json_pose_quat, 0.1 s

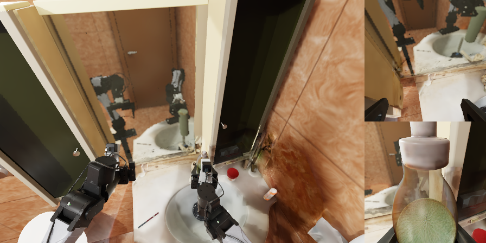R 298 -153 253, 99 -6 -12, -6 -100 0, 56. L 280 176 316, 84 1 -54, 0 -100 -1, 92. Camera -69 -60 895, 71 -1 -71, -3 -100 -1
{"right": {"position": [0.298, -0.153, 0.253], "rotation": [0.020, 0.747, -0.022, 0.664], "gripper": 0.056}, "left": {"position": [0.280, 0.176, 0.316], "rotation": [0.007, -0.879, 0.003, -0.477], "gripper": 0.092}}

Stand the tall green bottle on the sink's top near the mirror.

{"right": {"position": [0.309, -0.110, 0.240], "rotation": [-0.021, 0.749, 0.045, 0.660], "gripper": 0.045}, "left": {"rotation": [0.007, -0.879, 0.002, -0.478]}}
